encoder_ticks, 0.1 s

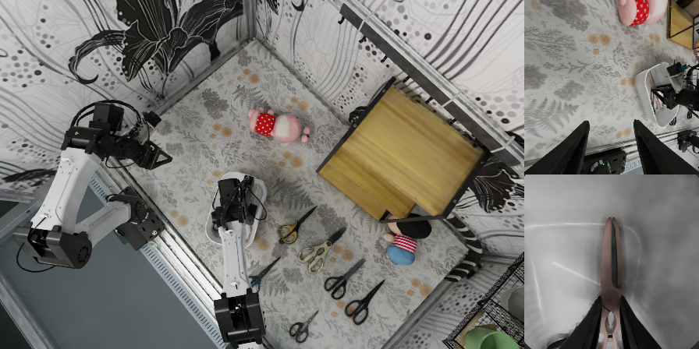R joints 57 132 102 -54 10 25, 274 70 21, 20 0 -98, 52 -85 11, 25. L joints 40 63 51 -69 33 23, 198 354 163, 45 -32 -83, 14 -90 42, 58. Camera 272 -18 997, 13 14 -98, 74 -68 0
2701,3548,3210,1430,2159,2330,25,2499,2767,2629,1263,2427,2311,58

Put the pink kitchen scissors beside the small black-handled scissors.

2707,3506,3231,1378,2157,2336,0,2499,2767,2629,1263,2427,2311,59
